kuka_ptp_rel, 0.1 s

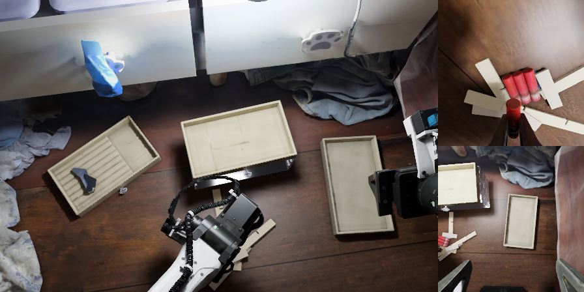R joints -12 76 99 -85 -7 -12, 269 -288 323, 48 2 -88, 2 -100 -1, 94. L joints -47 103 68 -56 0 -101, 212 25 55, -1 1 -100, 81 -58 -1, 13. Camera 143 26 967, 32 -5 -95, -14 -99 0

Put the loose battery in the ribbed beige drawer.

L: PTP_REL {A1 -0.07, A2 0.02, A3 -0.04, A4 0.01, A5 0.00, A6 -0.07}
L: GRIP(4.1)
